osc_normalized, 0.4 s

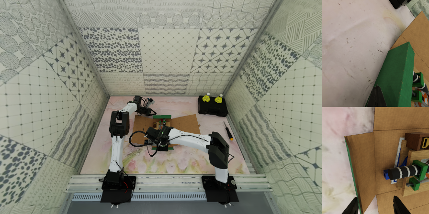R 211 39 87, 24 0 -97, 97 -1 24, 45. L 495 99 54, 6 -88 -48, -72 -37 59, 0. Camera -94 53 859, 63 0 -77, 0 -100 0

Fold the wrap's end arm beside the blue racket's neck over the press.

[0.209, 0.001, 0.075, 0.008, -0.003, 0.004, 0.03, 0.000, 0.000, 0.000, 0.000, 0.000, 0.000, 1.00]
